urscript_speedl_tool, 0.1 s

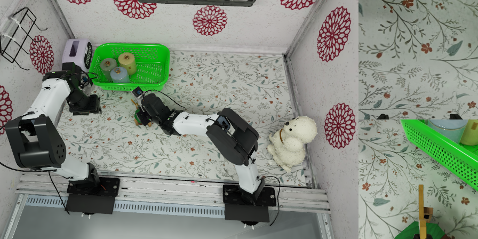R -165 796 491, -61 52 60, 70 0 71, 5. L -353 790 460, 10 99 10, 99 -11 5, 55. Camera 912, 0 88 48, 100 0 0

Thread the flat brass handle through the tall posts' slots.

speedl(in_tool([-0.004, 0.007, -0.008, -0.16, -0.02, 0.06]), a=5) # right
rq_move(254) # right
speedl(in_tool([0.000, 0.000, 0.000, 0.00, 0.00, 0.00]), a=5) # left
rq_move(104) # left
